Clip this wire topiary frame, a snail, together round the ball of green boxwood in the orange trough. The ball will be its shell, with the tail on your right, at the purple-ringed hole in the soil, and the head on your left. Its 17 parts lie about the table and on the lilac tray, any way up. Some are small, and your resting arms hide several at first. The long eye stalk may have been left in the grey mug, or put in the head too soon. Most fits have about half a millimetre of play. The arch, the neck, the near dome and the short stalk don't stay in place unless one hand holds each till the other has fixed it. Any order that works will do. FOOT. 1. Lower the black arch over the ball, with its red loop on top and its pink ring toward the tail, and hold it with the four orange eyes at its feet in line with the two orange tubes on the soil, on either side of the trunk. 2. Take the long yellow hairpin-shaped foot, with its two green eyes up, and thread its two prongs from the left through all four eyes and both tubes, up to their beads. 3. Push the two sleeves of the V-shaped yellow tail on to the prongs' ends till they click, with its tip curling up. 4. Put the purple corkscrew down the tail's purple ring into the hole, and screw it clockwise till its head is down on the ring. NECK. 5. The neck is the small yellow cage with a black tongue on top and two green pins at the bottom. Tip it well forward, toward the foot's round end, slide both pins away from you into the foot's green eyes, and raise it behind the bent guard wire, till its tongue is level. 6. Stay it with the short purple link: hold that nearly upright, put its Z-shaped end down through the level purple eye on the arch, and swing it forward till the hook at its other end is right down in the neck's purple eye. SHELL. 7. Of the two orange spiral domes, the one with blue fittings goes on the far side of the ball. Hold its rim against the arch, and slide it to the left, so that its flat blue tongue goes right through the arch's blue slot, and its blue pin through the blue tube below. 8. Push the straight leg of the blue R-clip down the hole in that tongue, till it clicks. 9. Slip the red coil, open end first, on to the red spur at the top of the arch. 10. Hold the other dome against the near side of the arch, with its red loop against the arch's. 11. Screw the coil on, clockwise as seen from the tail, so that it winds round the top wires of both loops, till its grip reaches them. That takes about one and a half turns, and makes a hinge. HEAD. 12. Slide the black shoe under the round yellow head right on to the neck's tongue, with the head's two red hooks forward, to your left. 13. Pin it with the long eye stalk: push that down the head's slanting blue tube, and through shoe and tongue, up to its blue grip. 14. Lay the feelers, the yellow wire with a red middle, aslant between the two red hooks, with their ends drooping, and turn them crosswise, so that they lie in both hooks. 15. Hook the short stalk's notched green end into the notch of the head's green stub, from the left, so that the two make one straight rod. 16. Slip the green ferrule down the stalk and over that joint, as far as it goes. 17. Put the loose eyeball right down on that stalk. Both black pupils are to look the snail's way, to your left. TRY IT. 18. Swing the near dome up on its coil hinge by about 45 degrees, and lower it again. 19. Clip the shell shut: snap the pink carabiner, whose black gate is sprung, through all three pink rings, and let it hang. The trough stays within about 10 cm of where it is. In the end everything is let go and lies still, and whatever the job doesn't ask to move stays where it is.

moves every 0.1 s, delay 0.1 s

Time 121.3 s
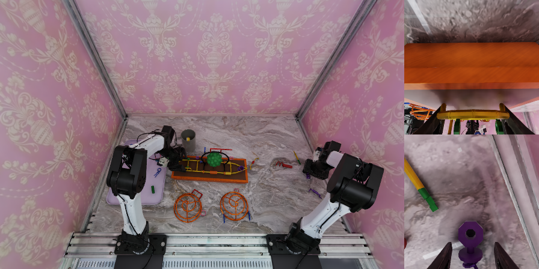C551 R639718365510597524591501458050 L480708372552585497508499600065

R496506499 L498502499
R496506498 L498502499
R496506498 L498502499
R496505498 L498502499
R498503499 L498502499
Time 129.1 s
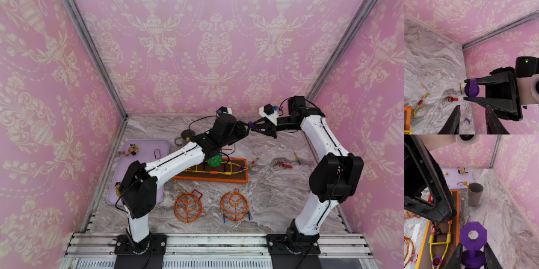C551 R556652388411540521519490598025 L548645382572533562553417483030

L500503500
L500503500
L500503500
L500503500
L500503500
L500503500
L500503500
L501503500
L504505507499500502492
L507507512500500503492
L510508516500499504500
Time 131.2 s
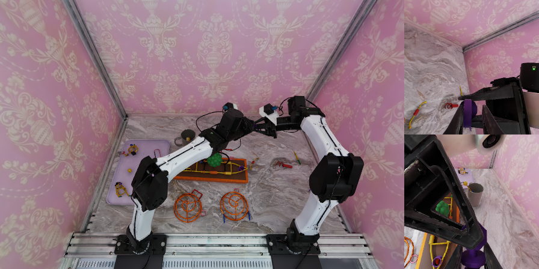C551 R556652388411540521519491598025 L554646388570534562555418482023

L501510506
L501510506
L501510506
L501510505
L500506503
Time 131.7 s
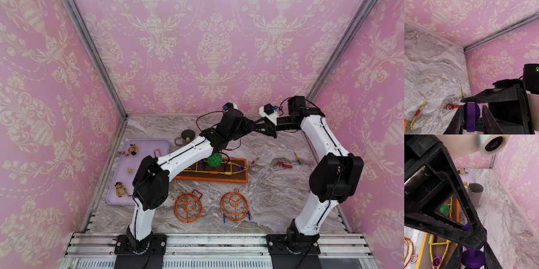C551 R556652388411540521519491598025 L554647389570535562556419483023

hold
L501498500
L501497499
hold
hold
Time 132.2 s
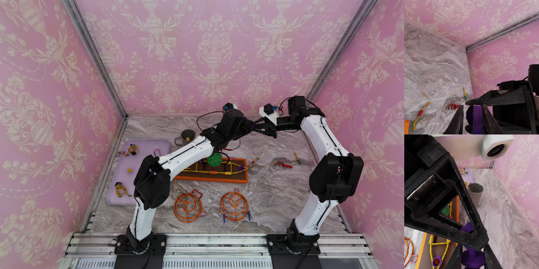C551 R556652388411540521519491598025 L554649390569536562557420483023

L500500499500500500478
L500499499500500500478
L499502500500499501493
L499502500500499500493
L499502500500499500494
L499502500
L499502500
L499502500
L499502500
L499502500
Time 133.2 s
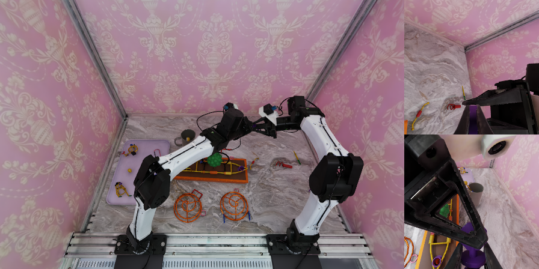C551 R555652388411540521519491598025 L554648390570536562557419482008

L499502500
L498502500
L498501500
L498501500
R499498499 L498501500
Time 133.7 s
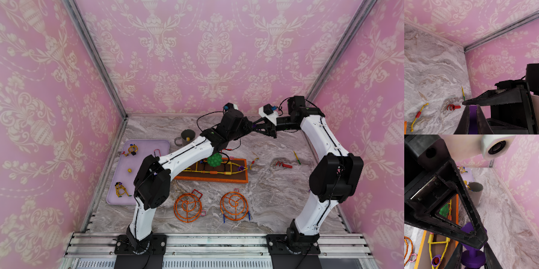C551 R556652388411541521519490598025 L554648390570535562556419482008

L498501501
L498501500
L498501500
R499498499500499501514 L498501500
R499498500500499501510 L498501500
R500498500500500501508 L498501500
R500501500 L502495498
R501503500 L505490498501503497494
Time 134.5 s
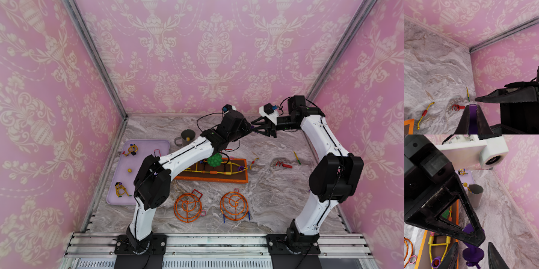C551 R555651388410539521518490598035 L553651391567538564559421486008

R501503500 L505490497501504497494
R508500499 L505490497501504497494
R514498498 L505490498502503498494
R517497497500500498500 L504490499502502498494
R517497498 L503490500502501498494
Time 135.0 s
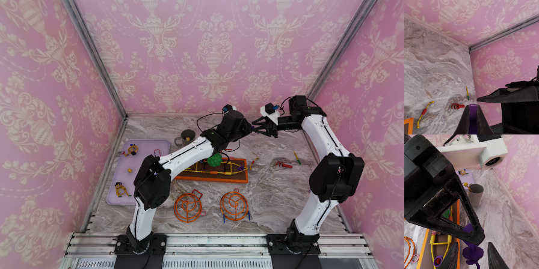C551 R556651387410539521519491598035 L553651390568538563559421485008

R514500497 L502492500
R510502496 L501494500
R510502497 L501497500
R510501497 L501497500
R510500497 L500497500
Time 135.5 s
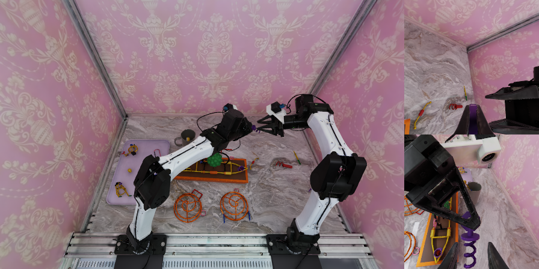C551 R562648387411540522519489598035 L554650390569537563558420484008

R509501497 L500498501
R506502498
R503503498
R501503499
R501503500
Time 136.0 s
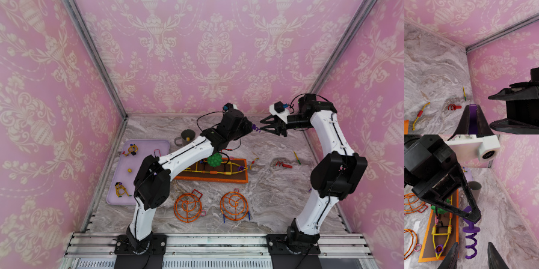C551 R564647387411540522519489598035 L554649390569536563557420484008

R501503500
R501503500
R501502500
hold
hold
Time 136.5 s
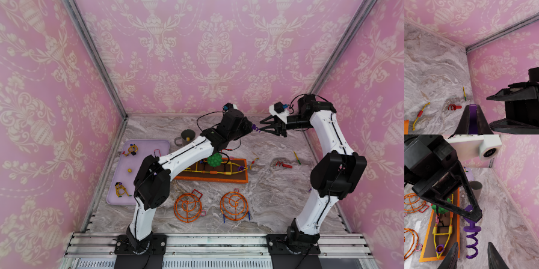C551 R564648386411540521518490598035 L554649390569536563557420483008

hold
hold
hold
R504512500493503500500 L487495504501497503494
R507523500487505500500 L475489509502494505494
R511543498475508500500 L454480513503489510494
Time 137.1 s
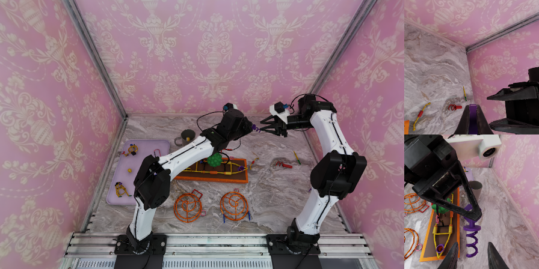C551 R565649386411540521519491598035 L553649390569536563558420483008

R514559496467511499500 L435470516505484514494
R515570491460512498500 L456475490506490518494
R516572487457513497500 L485487462506499522494
R516570481457513497500 L516508439505508525494
R515568476456513496500 L533523429503513526494
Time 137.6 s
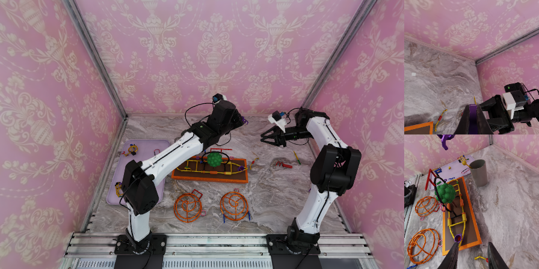C551 R569667384412545515529527592035 L539637391557538573569429483008

R513565470456513496500 L530529430503513526494
R512562467456512495500 L522529433504512525494
R511558463457511495500 L515525433506512524494
R510555461457510495500 L512523431508513524494
R508545463463508495500 L505537453507510526494
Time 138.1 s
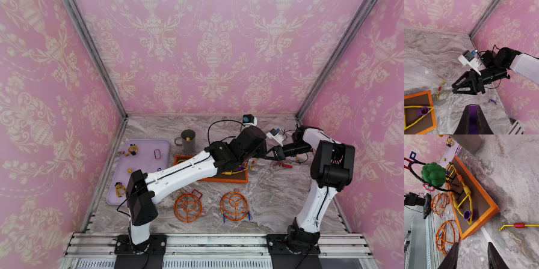C551 R574692372413549501542573554035 L558642357563548561577452459008

R506536467469506496500 L499553477507506529494
R503523477480503496500 L488572516504498530494
R502514485488501496500 L481588542501493531494
R501509489493500496500 L477599552498491532494
R501507491495499497500 L472599553496491531494
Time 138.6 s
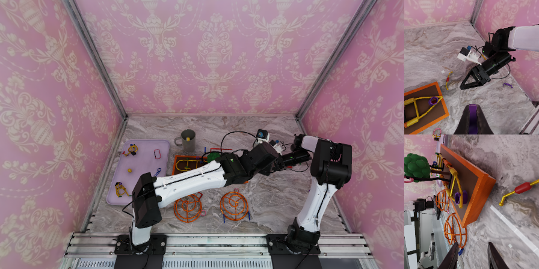C551 R576701365413550494546584528035 L560655352554558561583475450008

R501506490495499497500 L473586540496493526494
R501506491496498497500 L475573529497494521494
R501505492497499497500 L481559516498496515494
R501503495 L486553508498497511494
R500501497 L490542504498498509494
